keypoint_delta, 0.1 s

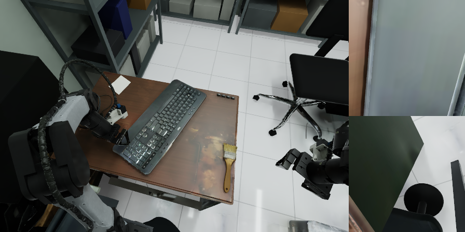R 365 572 117, -12 98 15, 75 19 -63, 93. L -221 662 269, 33 94 -9, 86 -34 -39, 93. Camera 705, 0 87 50, 100 0 0

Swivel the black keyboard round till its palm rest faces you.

R500500500500500500500500500 L504511495506491499518500493
